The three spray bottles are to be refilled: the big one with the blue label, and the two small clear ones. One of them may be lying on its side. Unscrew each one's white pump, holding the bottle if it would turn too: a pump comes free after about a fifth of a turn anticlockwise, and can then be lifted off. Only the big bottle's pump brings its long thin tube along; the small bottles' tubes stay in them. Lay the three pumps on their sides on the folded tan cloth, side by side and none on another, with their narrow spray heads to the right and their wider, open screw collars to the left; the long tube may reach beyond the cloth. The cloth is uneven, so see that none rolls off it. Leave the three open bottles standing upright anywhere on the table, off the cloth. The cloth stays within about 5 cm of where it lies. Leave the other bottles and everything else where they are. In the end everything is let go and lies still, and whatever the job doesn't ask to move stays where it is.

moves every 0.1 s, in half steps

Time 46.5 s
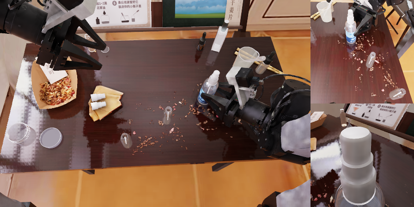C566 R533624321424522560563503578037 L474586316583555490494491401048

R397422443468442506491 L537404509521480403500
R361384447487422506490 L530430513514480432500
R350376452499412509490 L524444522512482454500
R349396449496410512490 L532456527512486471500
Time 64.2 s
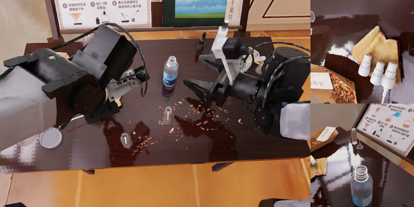C566 R521610326418522553554502584076 L465614311483587546540549422059

done
